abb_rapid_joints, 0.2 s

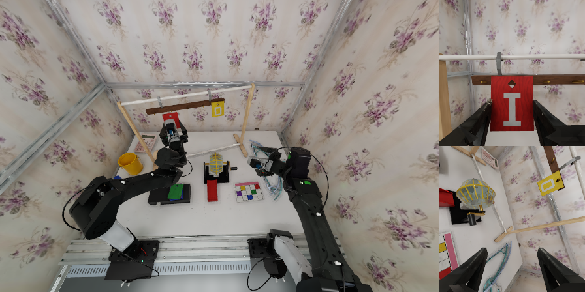R joints -8 57 49 -20 -39 -78, 317 -239 275, 76 54 -37, 55 -24 80, 78. L joints -37 99 58 71 -48 24, 432 139 366, 90 26 34, 27 -96 0, 63. Camera -56 -60 791, 64 -2 -77, -2 -100 1
T_ROB_R: MoveAbsJ [-7.6,57.2,48.6,-20.0,-39.4,-77.5], vmax, fine, tool0;
T_ROB_R: g_MoveTo 78.5;
T_ROB_L: MoveAbsJ [-36.9,98.9,58.1,71.4,-47.8,23.8], vmax, fine, tool0;
T_ROB_L: g_MoveTo 63.1;

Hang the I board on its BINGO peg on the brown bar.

T_ROB_R: MoveAbsJ [-7.6,57.2,48.6,-19.9,-39.4,-77.5], vmax, fine, tool0;
T_ROB_R: g_MoveTo 79.6;
T_ROB_L: MoveAbsJ [-34.4,100.3,61.7,65.2,-45.1,20.4], vmax, fine, tool0;
T_ROB_L: g_MoveTo 52.4;
